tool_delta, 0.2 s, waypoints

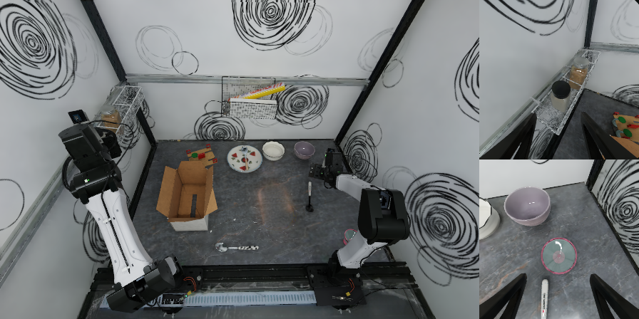R 423 784 587, 18 71 68, 97 -1 -24, 90. L -428 433 424, -59 29 76, 80 10 58, 66. Camera 884, 2 77 64, 100 -2 0

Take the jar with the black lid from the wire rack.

R500500500500500500501 L499502508500500500501
